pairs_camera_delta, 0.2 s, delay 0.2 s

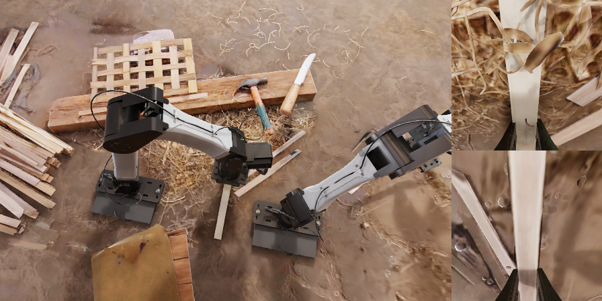R 546 40 888, -3 42 91, 37 85 -37, 21. L 11 93 897, -3 42 91, 98 19 -5, 21. Camera 872, 2 -41 -91

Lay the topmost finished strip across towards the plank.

R: position x=-2 y=-2 z=-2 rotation rx=-0.2 ry=-0.1 rz=-0.4 grip=-21 | L: position x=+0 y=+0 z=+0 grip=-21
